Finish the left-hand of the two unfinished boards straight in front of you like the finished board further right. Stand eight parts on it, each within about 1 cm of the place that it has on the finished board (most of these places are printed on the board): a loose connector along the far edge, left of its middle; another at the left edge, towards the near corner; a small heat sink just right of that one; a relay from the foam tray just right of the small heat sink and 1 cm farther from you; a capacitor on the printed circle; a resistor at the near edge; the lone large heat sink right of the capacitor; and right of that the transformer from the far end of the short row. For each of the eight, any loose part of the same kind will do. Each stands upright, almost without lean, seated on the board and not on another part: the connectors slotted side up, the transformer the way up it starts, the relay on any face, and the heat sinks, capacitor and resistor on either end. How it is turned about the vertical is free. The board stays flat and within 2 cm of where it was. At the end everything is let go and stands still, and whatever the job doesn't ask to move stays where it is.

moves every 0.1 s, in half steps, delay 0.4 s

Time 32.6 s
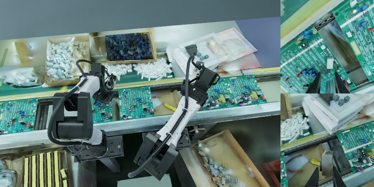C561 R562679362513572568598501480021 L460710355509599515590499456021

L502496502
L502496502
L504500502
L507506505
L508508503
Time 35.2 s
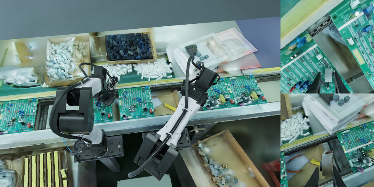C561 R562679362513572568598501480021 L462716356511598516589498454021

hold
L500500502
L500498504
L499496506502500500500
L500496504
L500498500
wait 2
L500494504
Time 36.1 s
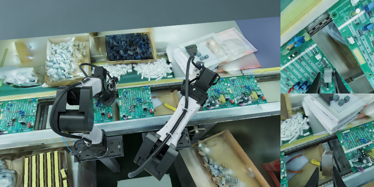C561 R562679362513572568598501480021 L462717356511598515589497454021

L500494504
L500494504
L500494504
L500494504
L500494504
L500494504
L500494504
L500496504
L500496504
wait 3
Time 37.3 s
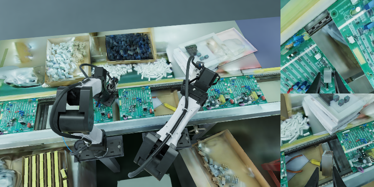C561 R562679362513572568598501480021 L462717355511598516589498454021

L500498500500500500485
L500498500498500500485
L500498500500500500494
L500498502500500500495
L500498500500500500495
hold
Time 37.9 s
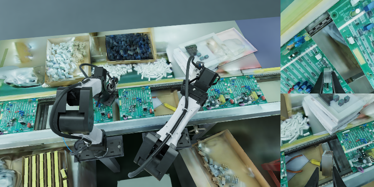C561 R562679362513572568598501480021 L462717356511598516589498454012

L499478510504500500490
L500458518506500501490
L500442520508500501490
L499434526510500501490
L504428529508494503490
L508422535505488507490
L528440570505464505490
L546460598505440505490
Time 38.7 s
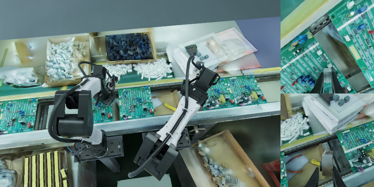C561 R562679362513572568598501480021 L462712356511598517589498454012

L557482608500424502490
L556492604498412502490
L548490599500412502490
L547488595504416502490
L536492579504424502490
